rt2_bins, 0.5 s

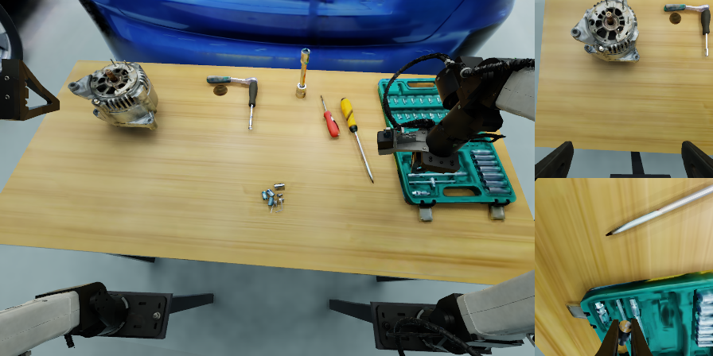R 319 -322 73, -5 0 -100, 98 -20 -5, 12. L 279 357 316, 46 0 -89, -1 -100 -1, 94. Camera 57 -3 575, 41 3 -91, 4 -100 -2

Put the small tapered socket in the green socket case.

0 142 71 125 127 127 132 234 128 128 128 128 128 128 0
